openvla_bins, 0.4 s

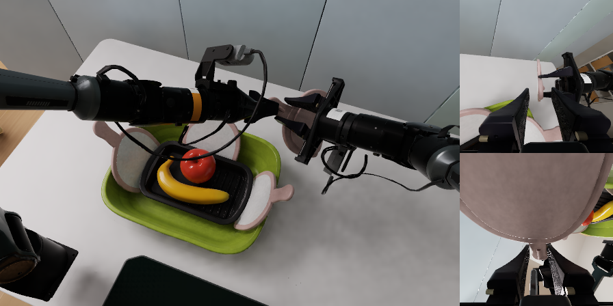R 109 -79 605, -75 -33 58, -44 90 -6, 33. L 65 -87 588, 84 -2 54, 53 21 -82, 37. Camera 700, 0 -47 -88

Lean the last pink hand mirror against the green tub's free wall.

128 128 128 128 128 128 0 133 128 131 128 128 128 92
